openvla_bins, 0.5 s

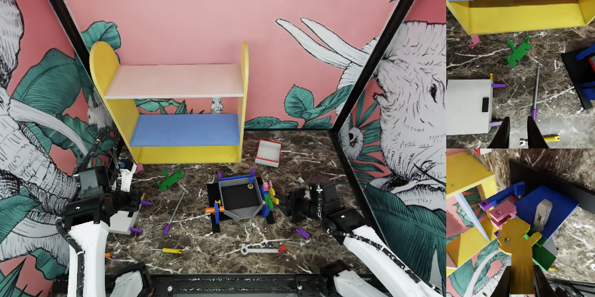R 192 180 771, -56 -1 83, 11 99 8, 21. L -281 149 724, 14 2 99, 99 6 -15, 18. Camera 878, 0 -64 -77

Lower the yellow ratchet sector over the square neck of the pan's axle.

128 127 128 128 128 129 0 124 130 128 129 123 129 46
